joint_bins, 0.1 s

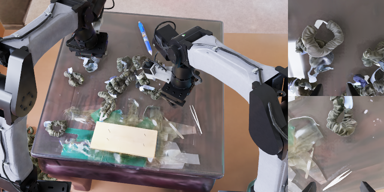R joints 37 113 89 -67 1 -24, 289 -86 76, -2 -2 -100, 88 -47 -1, 60. L joints -18 119 98 -60 0 -14, 415 174 82, 15 -5 -99, -8 -100 4, 34. Camera -88 -7 843, 44 3 -90, 5 -100 0

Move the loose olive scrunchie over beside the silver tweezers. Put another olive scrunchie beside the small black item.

128 128 127 128 128 128 170 128 128 128 128 128 128 91
